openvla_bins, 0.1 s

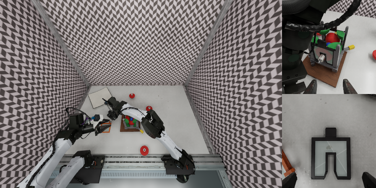R -240 166 818, -45 33 83, 53 -65 55, 92. L -223 201 634, 86 -9 51, 42 70 -59, 35. Camera 799, -1 -63 -77

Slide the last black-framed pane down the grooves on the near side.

129 129 129 128 128 128 255 128 128 128 128 128 128 99
